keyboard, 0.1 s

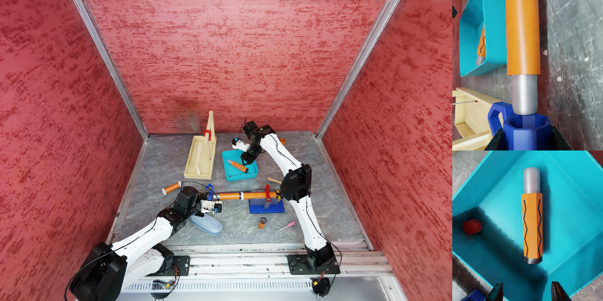R 105 779 576, -23 97 10, 58 5 82, 42. L -88 802 375, 46 62 63, 0 71 -70, 37. Camera 888, 0 77 64, 100 0 0

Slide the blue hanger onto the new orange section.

L> w1 i1 x37
